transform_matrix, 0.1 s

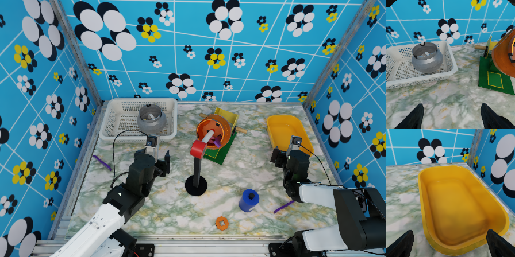R 374 -340 102, 89 -29 -36, -28 -96 8, 92. L 295 198 214, 92 -15 -35, -17 -99 -2, 74. Camera -126 86 876, 62 -2 -78, -1 -100 2
right matrix: 0.364 -0.283 0.887 0.374 -0.030 -0.956 -0.293 -0.340 0.931 0.080 -0.357 0.102; gripper: 0.092
left matrix: 0.343 -0.166 0.925 0.295 -0.074 -0.986 -0.149 0.198 0.937 -0.017 -0.350 0.214; gripper: 0.074

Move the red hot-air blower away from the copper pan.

left matrix: 0.439 -0.245 0.864 0.245 -0.139 -0.969 -0.204 0.170 0.888 -0.031 -0.460 0.241; gripper: 0.065
